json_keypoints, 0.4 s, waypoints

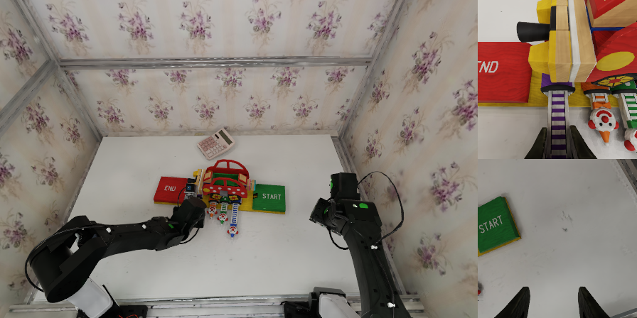R 237 -333 162, 41 -6 -91, -47 -87 -16, 50. L 333 89 59, 76 -7 -64, -11 -99 -1, 22. Camera -126 -59 878, 65 -2 -76, -2 -100 1
{"right": {"points": [187.5, -326.1, 270.8, 253.6, -302.6, 167.4, 221.0, -363.0, 156.2]}, "left": {"points": [241.2, 97.5, 135.9, 330.3, 67.8, 58.3, 334.8, 109.5, 58.8]}}

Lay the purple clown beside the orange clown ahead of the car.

{"right": {"points": [187.4, -326.2, 270.5, 253.6, -302.6, 167.2, 220.8, -363.1, 155.9]}, "left": {"points": [247.9, 92.6, 130.3, 338.2, 71.1, 53.6, 340.7, 90.9, 53.6]}}
